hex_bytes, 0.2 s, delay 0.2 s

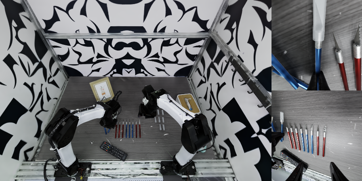R 53 756 396, -35 94 -1, 94 35 0, 46. L -168 872 372, 0 100 -1, 94 0 -33, 7. Camera 885, 1 78 63, 100 -1 0

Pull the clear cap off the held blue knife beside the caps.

8008008008008008008447F283B69D7AF8007D0FFF
